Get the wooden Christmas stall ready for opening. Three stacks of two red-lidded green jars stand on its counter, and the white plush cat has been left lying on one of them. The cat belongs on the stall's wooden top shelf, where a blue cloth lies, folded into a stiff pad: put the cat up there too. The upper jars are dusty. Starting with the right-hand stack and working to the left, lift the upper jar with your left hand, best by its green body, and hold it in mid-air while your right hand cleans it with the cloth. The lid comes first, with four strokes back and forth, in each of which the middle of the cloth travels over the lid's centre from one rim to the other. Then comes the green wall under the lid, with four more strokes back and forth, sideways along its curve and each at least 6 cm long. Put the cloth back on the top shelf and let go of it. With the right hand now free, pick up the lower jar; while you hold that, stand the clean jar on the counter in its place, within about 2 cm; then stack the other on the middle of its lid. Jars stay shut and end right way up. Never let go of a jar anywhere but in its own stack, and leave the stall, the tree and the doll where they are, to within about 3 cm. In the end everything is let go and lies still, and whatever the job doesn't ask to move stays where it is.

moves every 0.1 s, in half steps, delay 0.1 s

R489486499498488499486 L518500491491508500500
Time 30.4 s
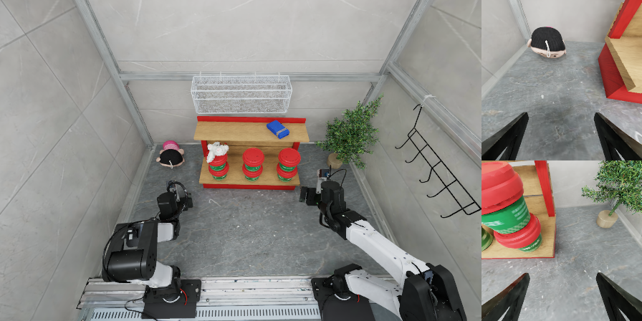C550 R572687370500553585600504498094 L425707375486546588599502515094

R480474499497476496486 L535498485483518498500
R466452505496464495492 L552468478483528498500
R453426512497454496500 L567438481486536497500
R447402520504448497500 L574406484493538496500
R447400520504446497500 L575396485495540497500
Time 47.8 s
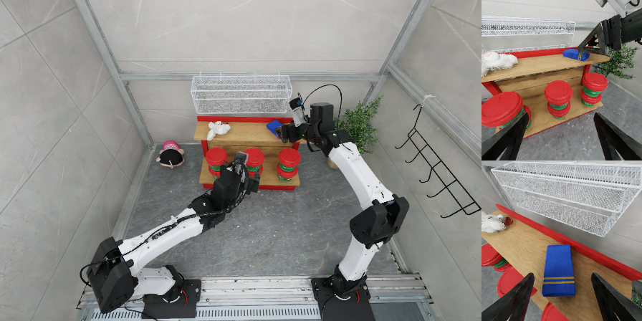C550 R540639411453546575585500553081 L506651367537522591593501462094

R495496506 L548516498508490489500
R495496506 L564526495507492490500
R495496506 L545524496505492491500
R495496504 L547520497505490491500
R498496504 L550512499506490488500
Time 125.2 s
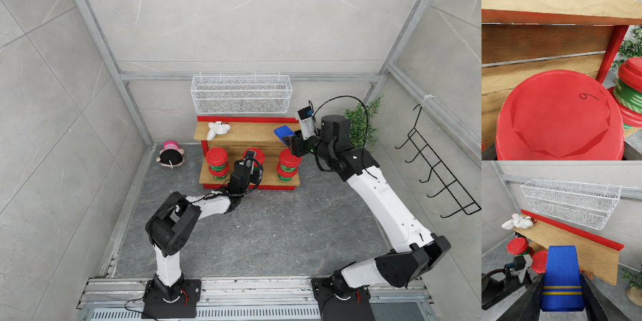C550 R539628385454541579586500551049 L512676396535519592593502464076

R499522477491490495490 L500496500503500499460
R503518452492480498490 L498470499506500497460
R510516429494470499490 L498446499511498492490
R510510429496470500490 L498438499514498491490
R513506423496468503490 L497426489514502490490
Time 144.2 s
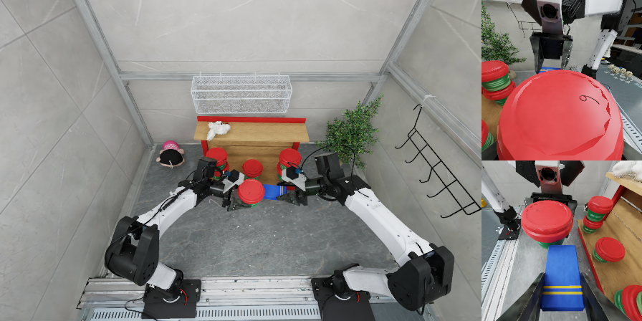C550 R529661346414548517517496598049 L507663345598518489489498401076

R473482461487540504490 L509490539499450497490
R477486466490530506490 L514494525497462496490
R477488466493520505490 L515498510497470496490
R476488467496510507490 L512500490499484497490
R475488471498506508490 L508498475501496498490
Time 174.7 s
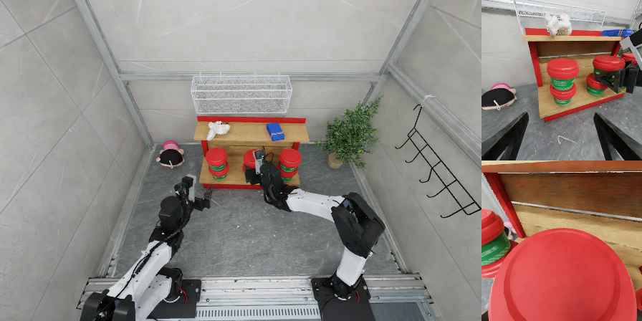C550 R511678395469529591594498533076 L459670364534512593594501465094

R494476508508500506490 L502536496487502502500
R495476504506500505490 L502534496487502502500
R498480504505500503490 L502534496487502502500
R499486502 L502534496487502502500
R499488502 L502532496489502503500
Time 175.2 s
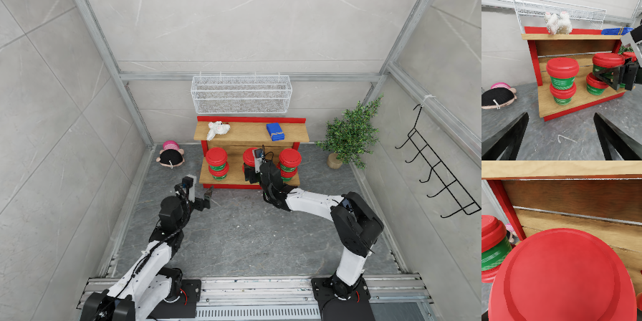C550 R510677396469527591594498533076 L459671364534513593594501465094

R499488502 L502532496489502503500
R499488502 L502530496490502502500
R499488502 L502528496490502502500
R499490502 L501528498490502502500
R500490500 L501528498492500503500
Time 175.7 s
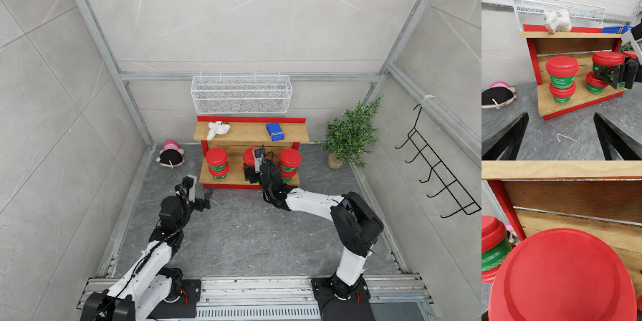C550 R510677396469527591594498533076 L459671364535514593594501465094

R500490500 L501526498492500503500
R500490500 L502524496492500503500
R500492500 L502524496492500503500
R500490500 L502524496492500503500
R500492500 L501522498492500503500
R500492500 L501522498493500501500
R498492504504500505490 L501522498493500501500
R497492505506498505490 L502522496495500502500
R496512507502498501490 L502522496495500502500
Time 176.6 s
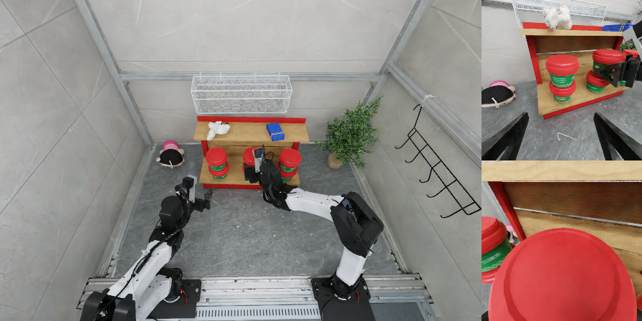C550 R510676396469526591594499533076 L459672364535515593594500465094

R499534506497498496490 L502522496493500501500
R500554500490498493490 L501518498495500502500
R503564495486498488490 L501518498
R503552490488498489520 L501518498
R504554488486498488520 L501518498
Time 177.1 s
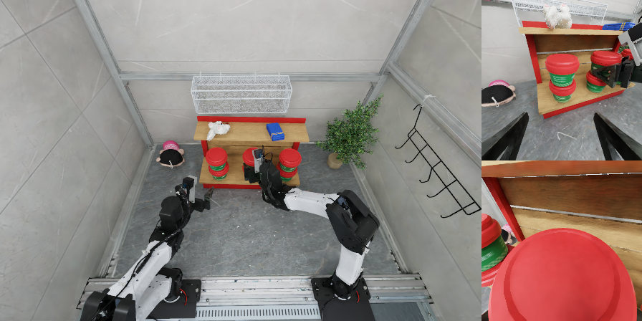C550 R510679398469526592595499532076 L459673364535515593594500465094

R505550487488498489518 L501518498
R507554481484498487500 L501518498495500502500
R512546464486500488500 L501518498
R515538445486502488500 L501518498
R532534422486504488500 L501518498
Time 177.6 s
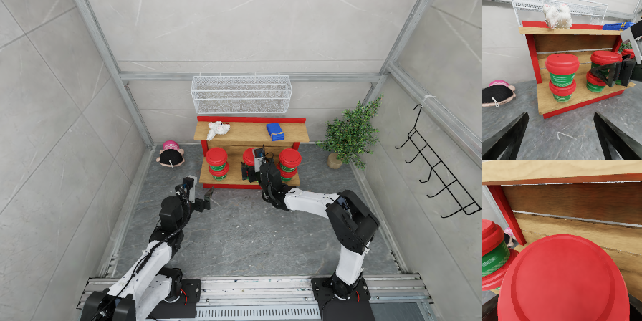C550 R510677398469523592595500532094 L459673364535515593594500465094

R539530403487504491500 L501516498
R539536412485502490500 L501516498
R543548414481502485500 L501516498
R546562411474502480500 L501516498
R550574404470502475500 L501516498
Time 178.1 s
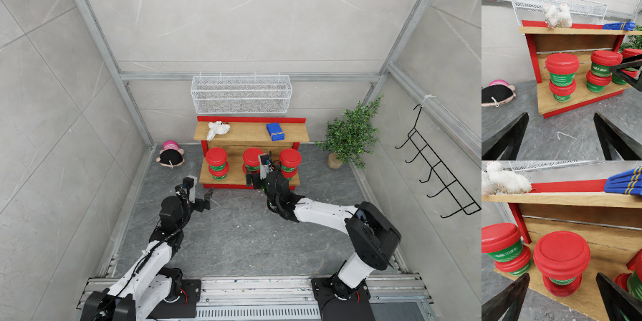C550 R515670384469520593595500531094 L459673364535515592594500465094

R557558412465500473500 L501516498
R567544429458500472500 L501514498
R565546444457502471500 L501510498
R562538455457502471500 L500506500
R560530468458502473500 L500504500
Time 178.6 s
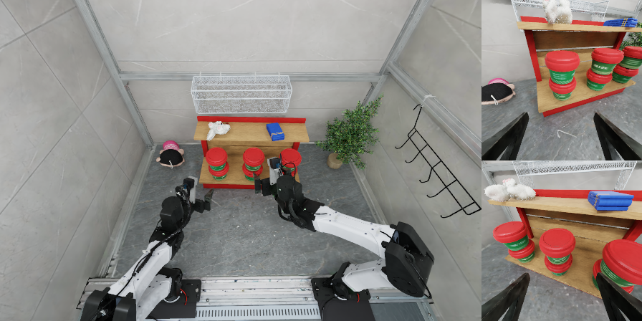C550 R522662374470527592595499531094 L459674364535517592594500465094

R563520470457502475500
R552534469460500477500
R545530474462500478500
R541530481462500478500
R545518487461502480500
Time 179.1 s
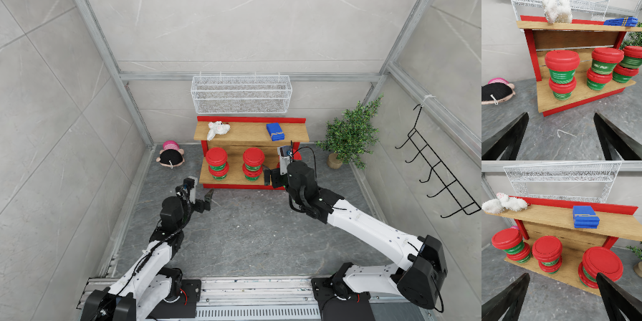C550 R530650374473534590596499529094 L459675364535517592594500465094

R541510503465504481486 L501498503
R533518515465504481486 L503492508503500499500
R526532525465504481492 L502488513
R518556516463500481500 L504482513507500499500
R514556521465500481500 L508470520510500498500
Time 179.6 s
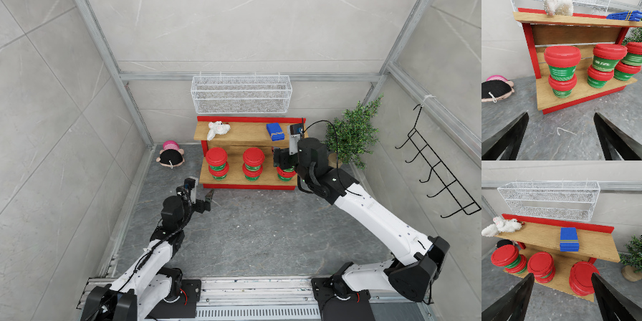C550 R535635381477534591597501524081 L459677364535520592594500465094

R509548530466500482500 L510460528514498498500
R506534544468502483500 L514454534515498497500
R506546532468500483500 L511448531518498496500
R500554534473500486500 L511450535515498497500
R497564537475498487500 L513458536513498496500
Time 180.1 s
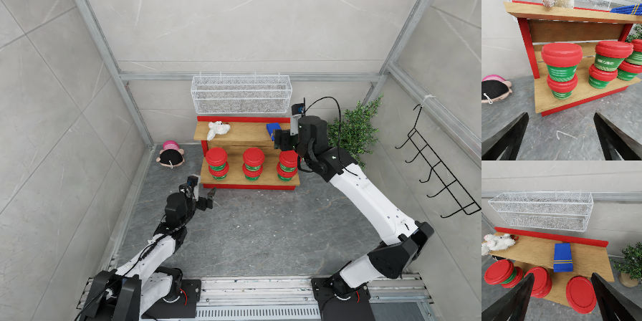C550 R537626393481535592598502520081 L461678368534520592594500465094

R492560545479498489500 L515466540511500497500
R492560541479498489500 L514468534511500497500
R491572531479498489500 L510464528511500497500
R492580520479496489500 L508460524511500497500
R493586517479496489500 L507460522511500497500
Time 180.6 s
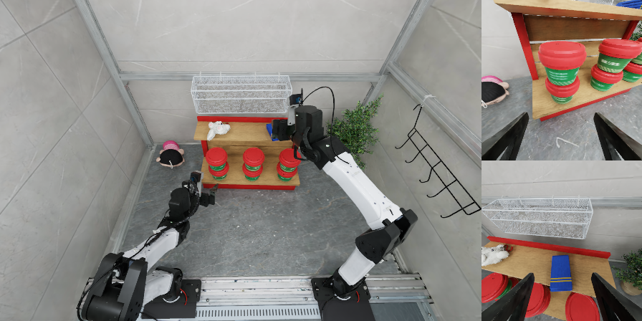C550 R536624402482534592598503518081 L463679373535522591593500464094

R493586517479498489500 L508464520511500497500
R493586514477498488500 L507468517509500496500
R494592508475498487500 L506468514509500496500
R496592503473498486500 L505464512511500497500
R499590497475498487500 L505462512511500497500
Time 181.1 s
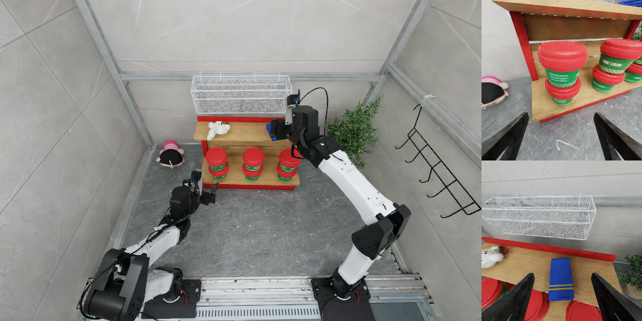C550 R535627406482533593598503518081 L463680374535523591593500464094

R499590497473498486500 L505462512511500497500
R499592497473496486500 L505462512511500497500
R498594495472496485500 L505464512511500497500
R498592495473496486500 L505464512511500497500
R498592495473496486500 L504470509509500496500
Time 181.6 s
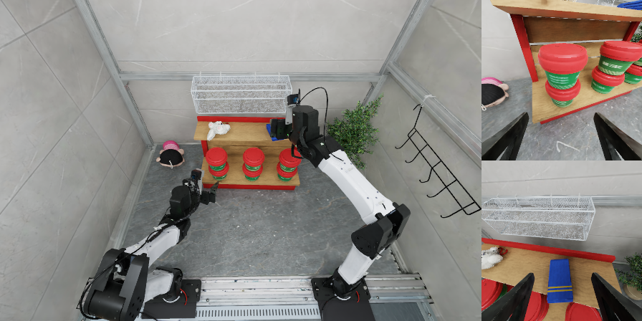C550 R535627406482533593598503518081 L463678375535521591593500464094

R497592494473496486500 L503478506506500497500
R497594492472498485500 L504480505505500498500
R497594492472498485500 L503480506505500498500
R497596492471498487500 L503478506505500498500
R497596492471496487500 L503480506505500498500
R497594492471496487500 L503480506505500498500
R497596492471496487500 L504482505
R497594492472498485500 L504480505
R497594492472498485500 L504482505
R497594492472498485500 L503480506
R497594492471498487500 L502480505
R497596492471496487500 L502482505
R497594492471498487500 L503482506
R497594492471496487500 L502482505
R497594492472498485500 L502482505
R497596492471498487500 L502482505
R497594492472498485500 L502482505
R497596492471496487500 L502482505
R497594492471496487500 L502482505
R497596492471496487500 L503484504
R497594492472498485500 L503488504
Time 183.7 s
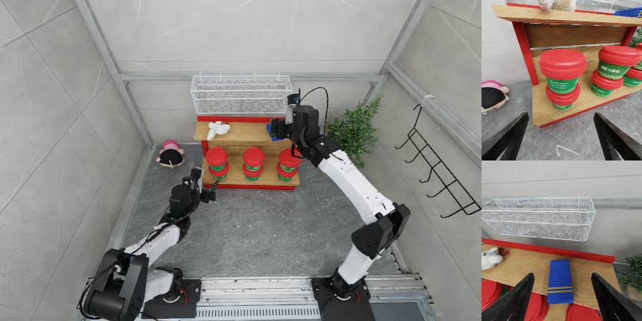C550 R535627407482532593598503518081 L463676375535519592593500464094

R497596492472498485500 L502492501
R497596492472498485500 L502492501
R497594492471498487500 L502494501
R496600491471496487500 L504488513504498497500
R495604493469496486500 L508484524506498497500
R492612494469494486500 L517484549506496497500
R491616495469494486500 L525486565505496496500
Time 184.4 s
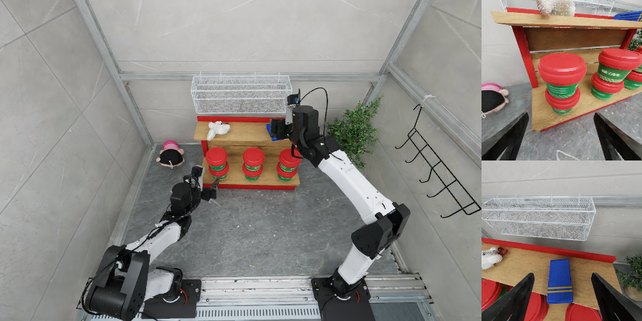C550 R535627407482533593598503518081 L465675379535518592593501464094

R491614495470494484500 L519488550505498496500
R491612495470494484500 L516490547505498496500
R493610496470494484500 L514494541
R493612496470494484500 L518498548499498497500
R494612495470494484500 L515498535
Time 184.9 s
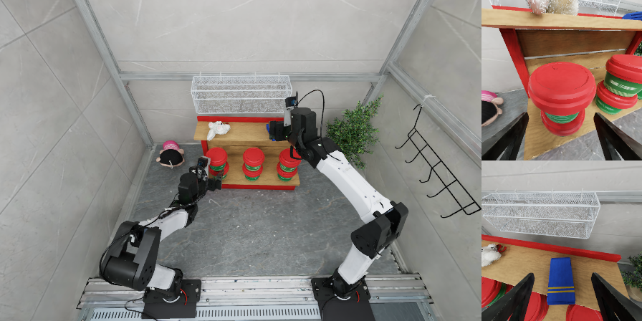C550 R534631407481534592598502520081 L469675389535517592593501465094

R493610496470496484500 L510498528
R495606497472496485500 L509506523
R495604497472496488500 L509512521
R496602495472496488500 L509512518
R496600495473496486500 L509508518
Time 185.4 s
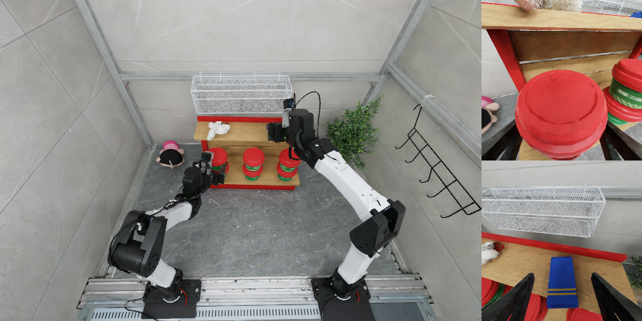C550 R533633408480535592598502521081 L471674394535517592594501465094

R496598498475496487500 L507506517498500499500
R497596501475498487500 L507506517
R498596499475498487500 L504504509
R499592497475498487500 L504506505
R498590495475498487500 L502506501
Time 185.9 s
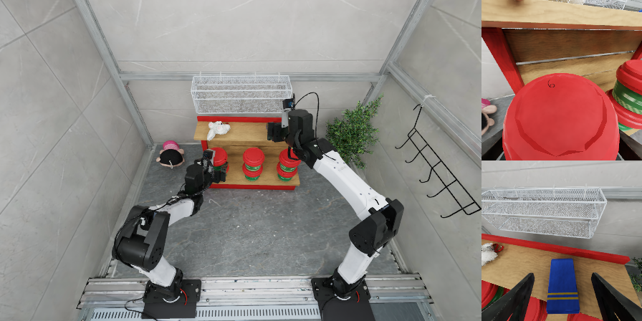C550 R533633410480533592598502521081 L472675397535517592594501465094

R499592493473498486500 L502506501
R499594493473496486500 L502506501
R499594493473496486500 L502506501
R499594493473496486500 L502506501
R500596491471498487500 L502506501
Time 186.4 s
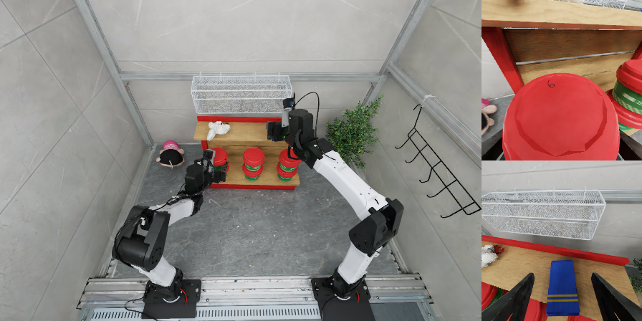C550 R533632410480532592598502521081 L472675397535517592594501465094

R498598490471498487500 L502504501
R498598490471498487500
R498598490471498487500
R498598490471496487500
R498598490471496487500
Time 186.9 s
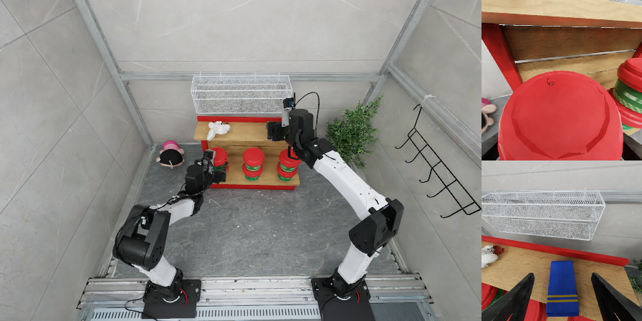C550 R533633410480532592598502521081 L472675397535518592594501465094

R498590490472498488500
R501580489475498487500
R502574488477498488500
R502574488476498490500
R501574489476498490500
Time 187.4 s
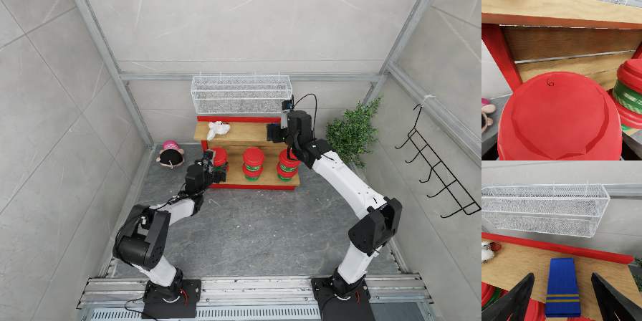C550 R533636410480535592598502521081 L472675397535517592594500465094

R501572489477498488500
R502572488477498488500
R502572488477498488500
R501572489477498488500
R501572489476498490500
R501572489476498490500
R501572489476498490500
R502572488477498488500
R502572488477498488500
R501568489479498489500
R501560489480498490500
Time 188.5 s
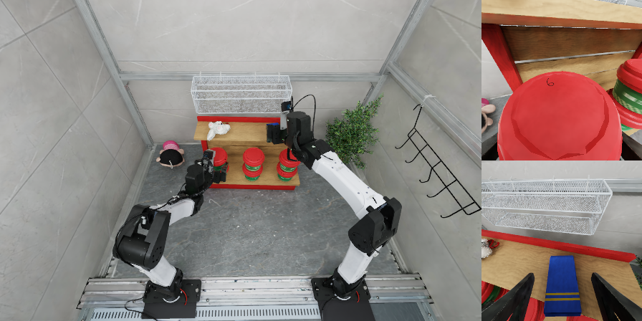C550 R533637410480536591598501521081 L472675397535517592594500465094

R501556489480498490500
R501556489482498491500
R501554489482498491500
R501552489482498491500
R501552489482498491500
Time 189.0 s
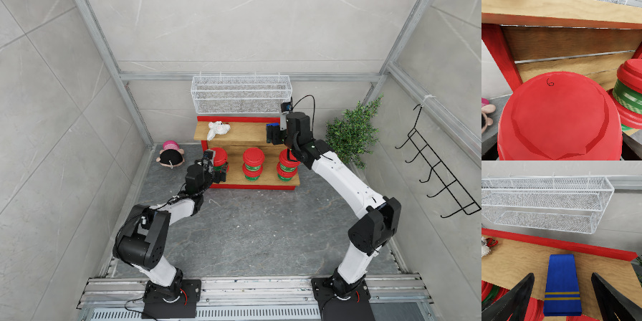C550 R533638410480537591598501521081 L472675397535517592594501465094

R501552489482498491500
R501554489482498491500 L500500500500500500460
R502560488480498490500 L500500500500500500460
R503570486476498490500 L500500500500500500460
R502576483474498489500 L500496500500500500460
R502576483476498490500 L501476498505500498460
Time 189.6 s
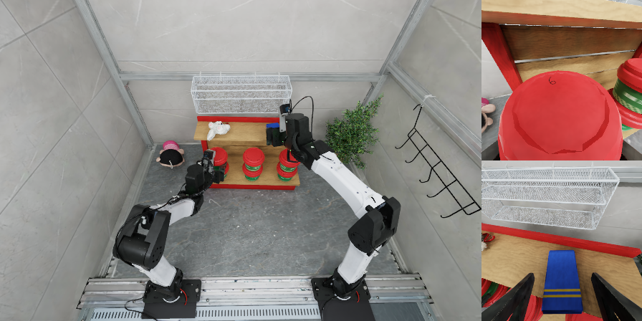C550 R533642409480542589598500522081 L472676397535518592594500465077

R504574484476500490500 L499454497508502497490
R503562486480500490500 L496440482510508498490
R504548488484500492500 L491426466513514500490
R504544488486500493460 L485424438513520500490
R504544488485500494460 L483422417517526498490
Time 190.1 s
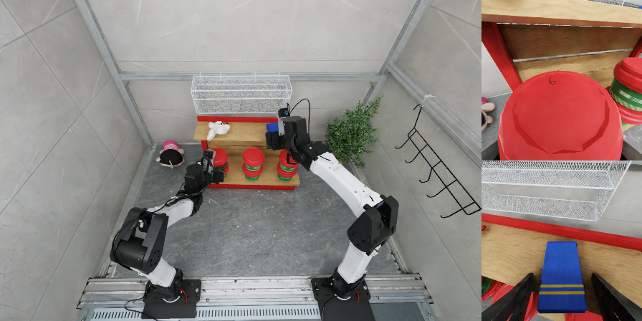C550 R533646409481546587598499522062 L472674394538521590592500461077

R504542488486500493460 L484430419519524499490
R506542488486500493460 L489434418519524499490
R506542488486500493460 L491440414518522500490
R506544489486500493460 L491446426518518500490
R505534487486500493490 L516440430519516499490
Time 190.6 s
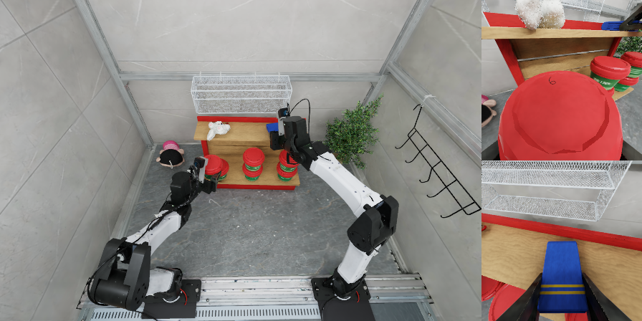C550 R533646409481546587598499522050 L468670380546520587588499453077

R505524482486500493490 L542440436520514497490
R504524484486500493490 L539448451518512496490
R505504473488498494490 L552452453516514495490
R505486464488496494490 L554454458516512495490
R503472456489492494490 L563454454514514494490
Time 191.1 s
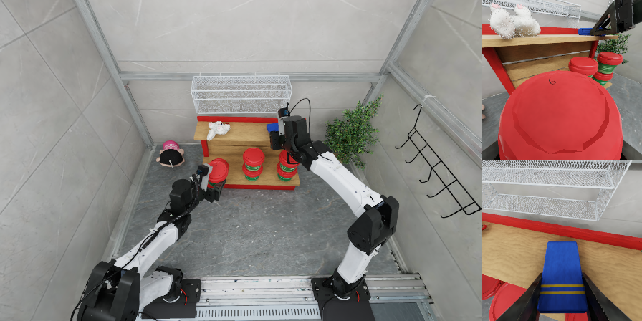C550 R533646408481547586598499522050 L475667370554519582584500445077

R496466444490484497490 L574448449515518492490
R488462433494476499490 L570440453518516491490
R483458421496468500490 L566436456519514490490
R485462434500474500490 L542434472520508488490
R491472423498472499490 L542434472518508487490
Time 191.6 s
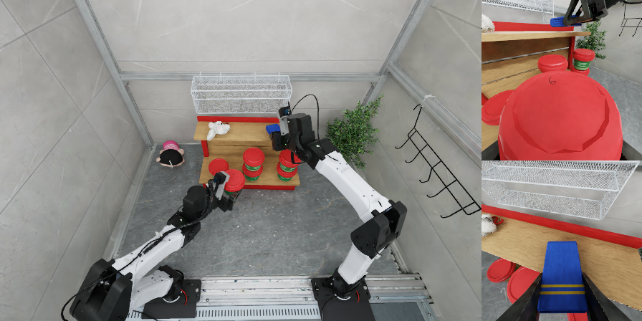C550 R532640401472549583595500532050 L493668359566520572574500433077

R495490414495470497490 L549434471518510487490
R496494403493466496490 L565436462516514486490
R497492419493472496490 L553434471516512486490
R500486414496470500490 L545436478516510486490
R503492407496466500490 L538432484516508486490
